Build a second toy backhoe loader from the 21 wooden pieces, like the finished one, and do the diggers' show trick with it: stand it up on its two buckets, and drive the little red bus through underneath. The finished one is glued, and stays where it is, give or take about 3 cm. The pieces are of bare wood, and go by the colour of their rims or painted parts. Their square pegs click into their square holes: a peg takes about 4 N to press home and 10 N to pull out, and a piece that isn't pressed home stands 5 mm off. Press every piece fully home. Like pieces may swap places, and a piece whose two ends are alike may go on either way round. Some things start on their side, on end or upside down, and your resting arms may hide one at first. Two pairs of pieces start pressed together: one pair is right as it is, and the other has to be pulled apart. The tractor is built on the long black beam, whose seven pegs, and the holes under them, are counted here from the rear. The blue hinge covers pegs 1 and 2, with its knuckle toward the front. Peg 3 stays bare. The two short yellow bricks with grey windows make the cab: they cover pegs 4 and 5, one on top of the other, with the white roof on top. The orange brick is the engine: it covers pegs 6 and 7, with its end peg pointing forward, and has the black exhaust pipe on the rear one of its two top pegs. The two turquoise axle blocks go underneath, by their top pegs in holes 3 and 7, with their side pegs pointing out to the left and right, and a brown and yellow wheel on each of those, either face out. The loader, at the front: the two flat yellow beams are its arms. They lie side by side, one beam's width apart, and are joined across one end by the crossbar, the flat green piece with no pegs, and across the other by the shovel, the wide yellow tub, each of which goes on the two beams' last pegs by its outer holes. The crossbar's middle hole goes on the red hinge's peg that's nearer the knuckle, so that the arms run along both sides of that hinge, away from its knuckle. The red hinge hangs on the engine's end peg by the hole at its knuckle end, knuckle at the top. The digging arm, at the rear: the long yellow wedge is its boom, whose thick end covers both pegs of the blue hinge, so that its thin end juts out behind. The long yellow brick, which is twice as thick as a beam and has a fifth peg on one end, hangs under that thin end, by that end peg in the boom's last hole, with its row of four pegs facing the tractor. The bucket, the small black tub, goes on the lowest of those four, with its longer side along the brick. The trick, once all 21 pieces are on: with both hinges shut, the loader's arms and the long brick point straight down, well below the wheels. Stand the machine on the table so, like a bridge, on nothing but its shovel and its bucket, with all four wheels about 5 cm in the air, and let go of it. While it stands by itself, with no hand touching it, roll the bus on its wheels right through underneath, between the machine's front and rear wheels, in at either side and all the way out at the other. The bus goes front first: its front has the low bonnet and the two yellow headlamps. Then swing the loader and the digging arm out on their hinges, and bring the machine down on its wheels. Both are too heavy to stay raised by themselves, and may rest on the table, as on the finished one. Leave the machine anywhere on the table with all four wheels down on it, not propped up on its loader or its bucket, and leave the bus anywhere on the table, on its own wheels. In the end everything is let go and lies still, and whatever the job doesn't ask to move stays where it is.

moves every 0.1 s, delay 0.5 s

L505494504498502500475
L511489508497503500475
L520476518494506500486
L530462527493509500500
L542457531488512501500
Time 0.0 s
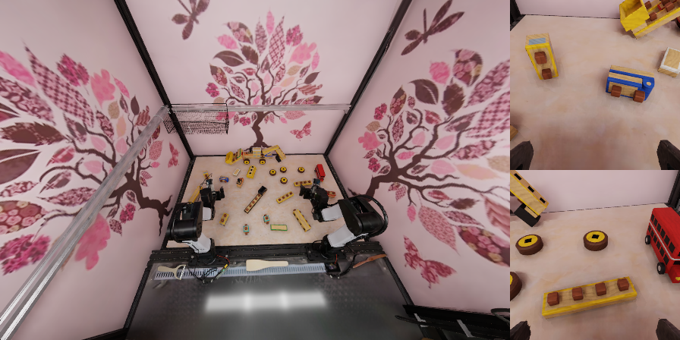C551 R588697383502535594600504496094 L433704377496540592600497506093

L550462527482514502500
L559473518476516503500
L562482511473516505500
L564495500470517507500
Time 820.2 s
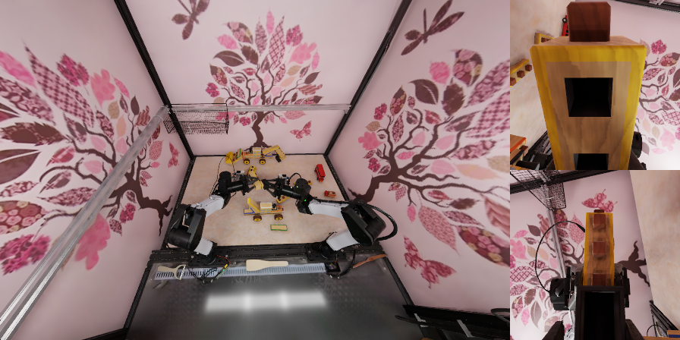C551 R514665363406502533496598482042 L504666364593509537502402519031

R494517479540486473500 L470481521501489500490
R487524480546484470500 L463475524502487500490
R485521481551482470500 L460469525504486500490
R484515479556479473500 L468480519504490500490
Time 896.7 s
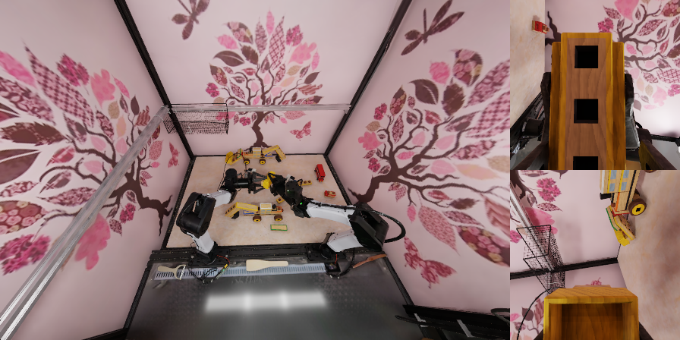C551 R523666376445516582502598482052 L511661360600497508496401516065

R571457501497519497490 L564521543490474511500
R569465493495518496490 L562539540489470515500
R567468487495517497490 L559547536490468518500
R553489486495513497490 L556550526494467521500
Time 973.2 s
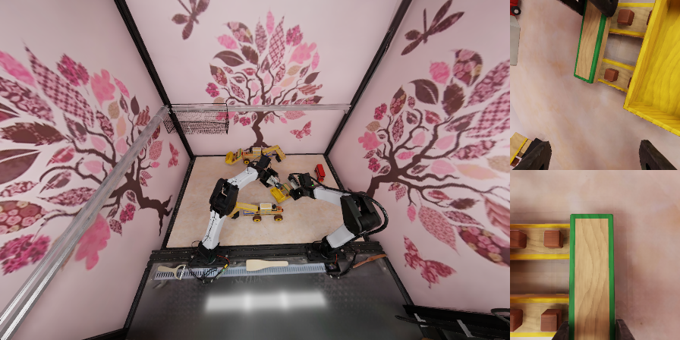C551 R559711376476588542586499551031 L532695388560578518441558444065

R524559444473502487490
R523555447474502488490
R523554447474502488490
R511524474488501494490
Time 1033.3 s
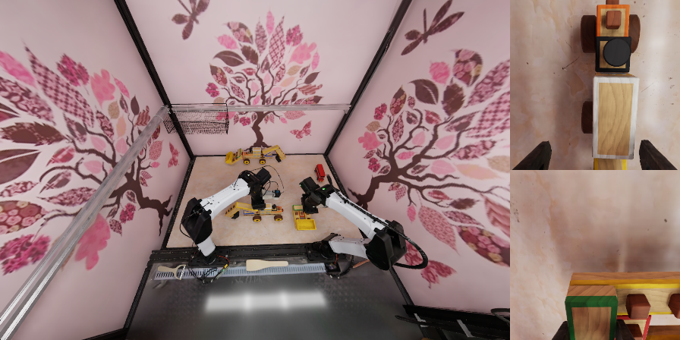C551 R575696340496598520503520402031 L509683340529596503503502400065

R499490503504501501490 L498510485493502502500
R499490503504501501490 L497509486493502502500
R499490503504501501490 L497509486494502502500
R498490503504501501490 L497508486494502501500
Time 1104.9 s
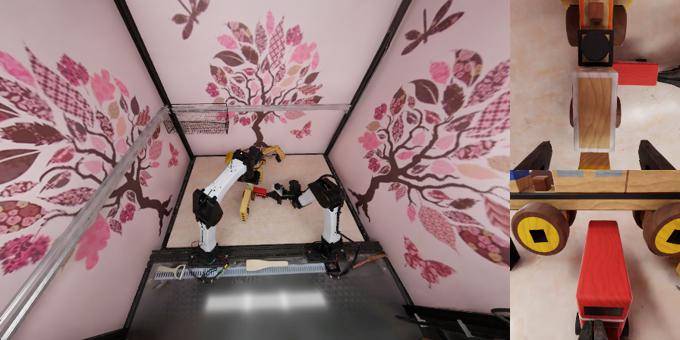C551 R515707369406529518518499598000 L492671366507597523598498478064

R478500513500505499500
R478500514500505499500
R480500513500505499500
R483500512500505499500
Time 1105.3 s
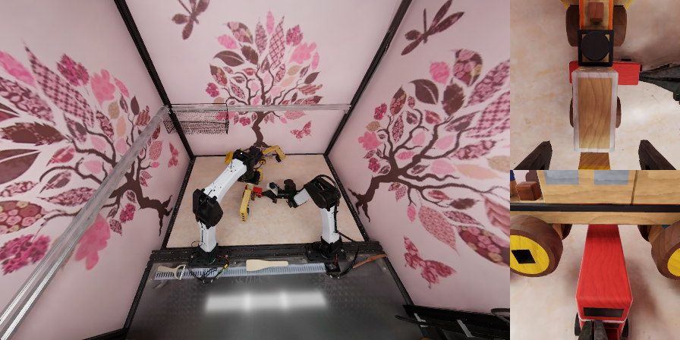C551 R508707371406529518518499598000 L492671366507597523598498478064

R487500511500505499500
R489500510500505499500
R493500509500505499500
R496500508500505499500
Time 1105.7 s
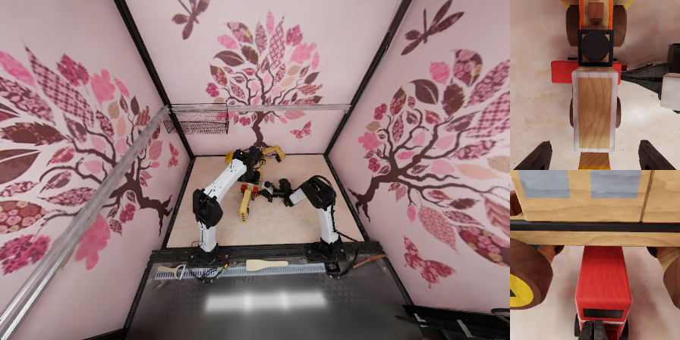C551 R501707373406529518518499598000 L492671366507597523598498478064

R498500507501505499500
R499500507501505499500
R499500507501505499500
R499500507501505499500
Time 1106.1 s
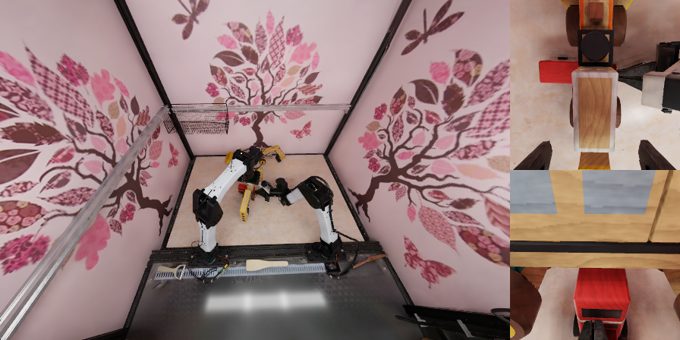C551 R497707374406529518519499598000 L492671366507597523598498478064

R499500507501505499500
R499500507501505499500
R499500506501504500500
R501500506500503500500
R501500505
R501500503
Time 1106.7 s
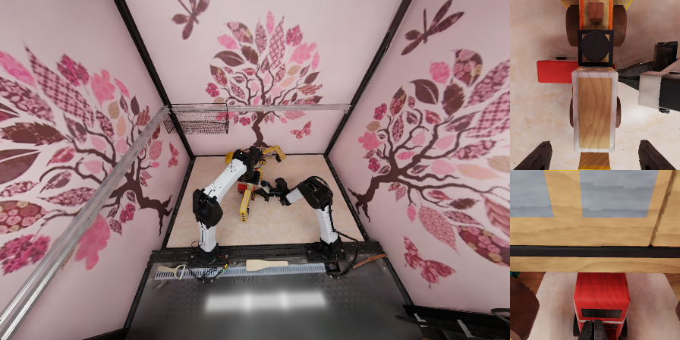C551 R497707374406529518519499598000 L492671366507597523598498478064

R501500503
R501500502
R501500502
R501500502
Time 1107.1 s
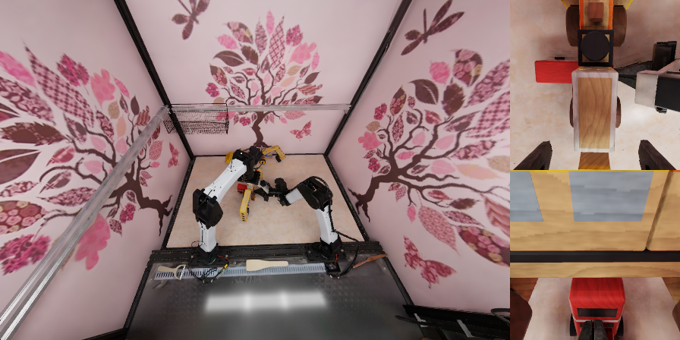C551 R496707375407530521522499598000 L492671366507597523598498478064

R501500502
R501500502
R501500502
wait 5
R508499498 L498495502502497497509
R516498498500501500500 L496489505504494495509
R527496494 L494477508506487489505
R537494490 L492467509508482485500
R542491488 L487462514506472479500
R541488487 L486459517504464475500
R533488488 L485470521499457472500
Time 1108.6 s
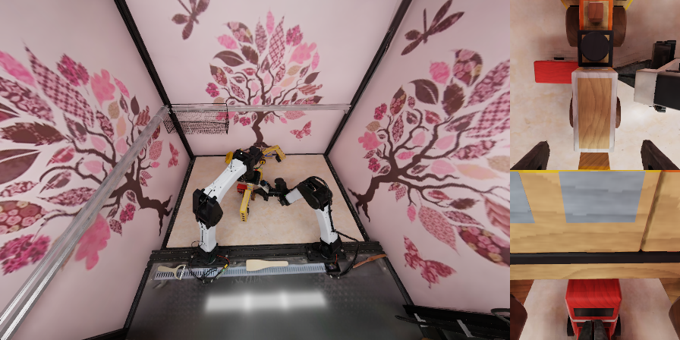C551 R497707375407530522522499597000 L492670366508597524598497478070

R524487487503497500500 L485482521494454470500
R513486489503496501500 L485502519485454474500
R506487490503496501500 L486515518479454477500
R502488492503496501500 L488531516475457481500
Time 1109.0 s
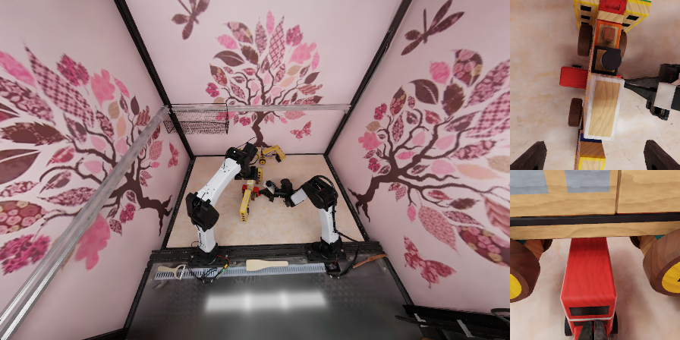C551 R509707374408531524526501597000 L489661369517593533598482501072

R502488492503497501500 L488548513472459483500
R502488493503497501500 L488559508469462488500
R502488493503497501500 L488563507468464491500
R502488493503497501500 L491564506468469495500
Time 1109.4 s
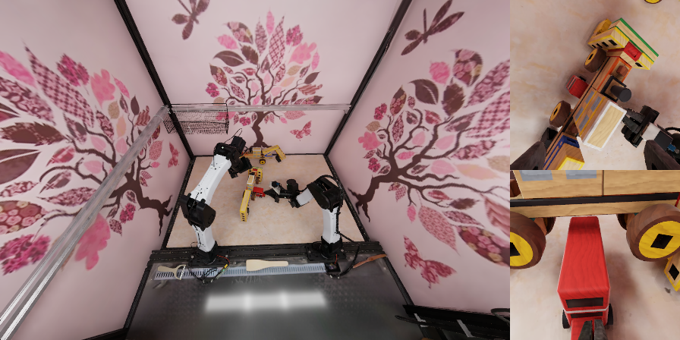C551 R514707373408531524526501597000 L482657376524590536580461545072

R501487494503497501500 L491563502468472498500
R502487494503497501500 L493550499475479499500
R502487494503497502500 L495539497481484499500
R501487494503497502500 L496527494487490499500
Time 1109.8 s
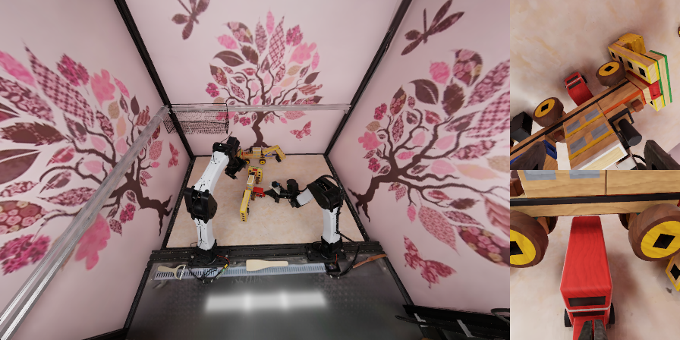C551 R514707372408531524525501597000 L478670381524594522551468580072

R501486494503498502500 L497524494490493499500
R502487495503498502500 L497521494492496500500
R502486495503498502500 L497519494492497500500
R501486495503498502500 L497516494493497500500
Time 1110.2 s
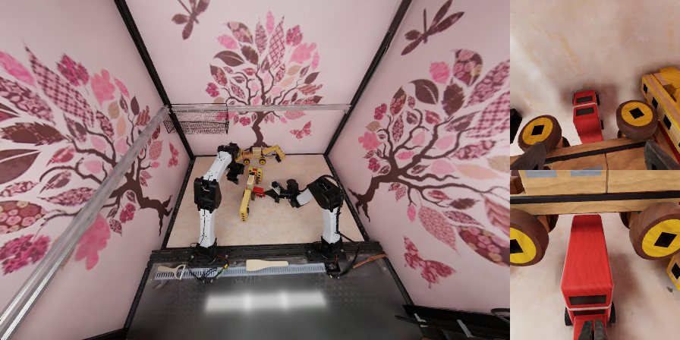C551 R514707372408532524525501597000 L476686384523597505533487594072

R501486495503498502500 L497515494493497500500
R502487495503498502500 L497515493493498500500
R502487495503498502500 L497514493493498500500
R502487495503498502500 L497514493493498500500
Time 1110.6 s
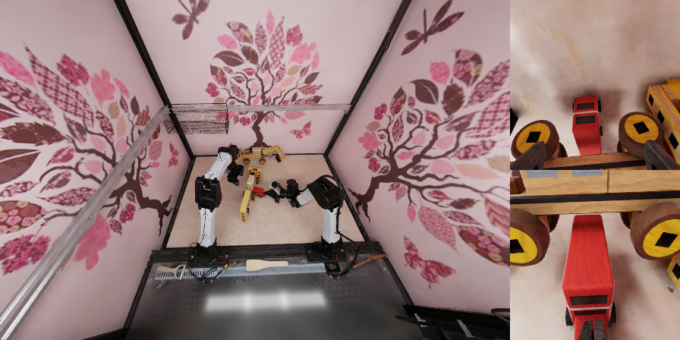C551 R514707372408532523525501597000 L476689384523597503527491596072

R502487495503498502500 L497513493493498500500
R501486495503498502500 L497513493493498500500
R501487496503498502500 L497513492493498500500
R500490498503498501500 L497513492493498500500
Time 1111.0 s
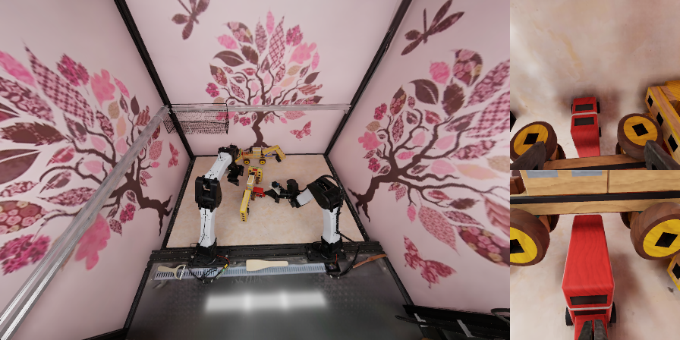C551 R514707372408532523525501597000 L476690384523597503527490596072

R501495498 L497514493493498500500
R501496498 L497513493493498500500
R501496498 L497513493493498500500
R501496498 L497513493493498500500
R501496498 L497513493493498500500
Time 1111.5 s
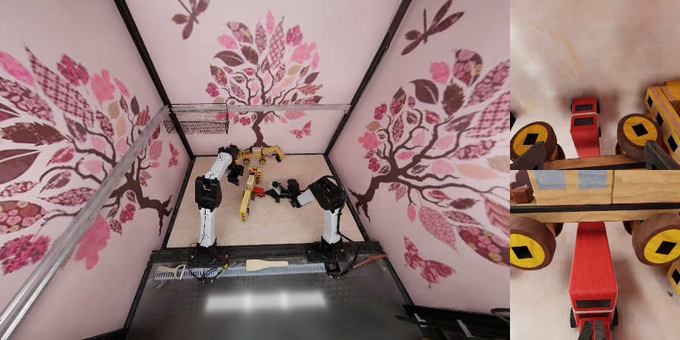C551 R515705371408530523524500597000 L476690384523597503527490596072

R501497499 L497513493493498500500
R501498499 L497512493493499500500
L497509493494499500500
L499504494496500500500
L499500495
